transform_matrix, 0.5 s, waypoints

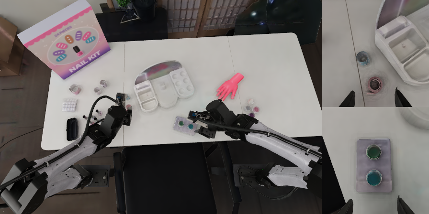R 225 -117 72, 16 47 -87, 95 -32 0, 54. L 311 219 84, 74 -17 -65, -22 -97 -1, 47. Camera 51 46 898, 31 1 -95, 0 -100 -1
right matrix: 0.277 0.948 0.157 0.225 0.823 -0.318 0.470 -0.117 0.495 -0.001 -0.869 0.072; gripper: 0.054
left matrix: 0.636 -0.225 0.739 0.311 -0.151 -0.974 -0.167 0.219 0.757 -0.005 -0.653 0.084; gripper: 0.047

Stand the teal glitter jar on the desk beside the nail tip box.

right matrix: 0.277 0.948 0.156 0.231 0.827 -0.317 0.465 -0.091 0.490 0.000 -0.872 0.029; gripper: 0.053
left matrix: 0.636 -0.225 0.738 0.311 -0.151 -0.974 -0.167 0.219 0.757 -0.005 -0.654 0.084; gripper: 0.048
